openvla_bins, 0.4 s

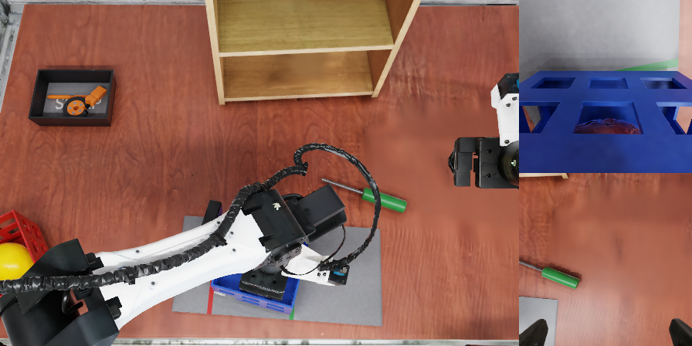R 330 -17 702, 0 -5 100, 100 -1 0, 93. L 18 148 785, 2 35 94, -26 90 -34, 71. Camera 855, 0 -37 -93

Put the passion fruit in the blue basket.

128 128 128 128 128 128 255 128 129 128 128 128 128 80
